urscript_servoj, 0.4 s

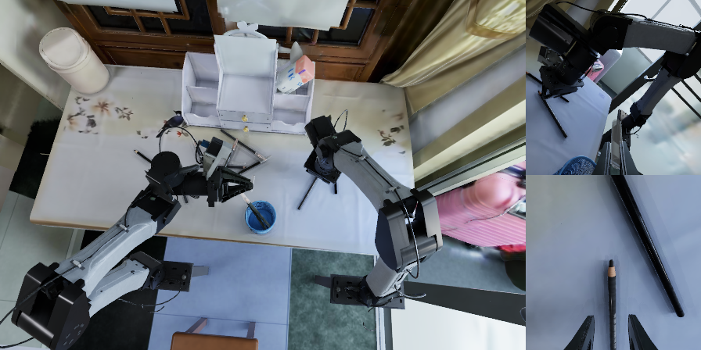R joints 26 112 81 -56 4 53, 336 -159 41, 6 -4 -100, -46 -89 0, 31. L joints -24 70 33 28 61 -34, 228 47 238, 7 -99 -7, -73 -10 67, 10. Camera 51 0 885, 30 2 -95, 8 -100 0
servoj([0.4523, 1.9522, 1.4063, -0.9820, 0.0632, 0.9304]) # right
rq_move(170) # right
servoj([-0.4172, 1.2256, 0.5771, 0.4894, 1.0697, -0.6002]) # left
rq_move(229) # left

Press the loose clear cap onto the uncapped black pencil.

servoj([0.4525, 1.9567, 1.3737, -0.9410, 0.0614, 0.9313]) # right
rq_move(172) # right
servoj([-0.4156, 1.2256, 0.5743, 0.4932, 1.0697, -0.6026]) # left
rq_move(243) # left
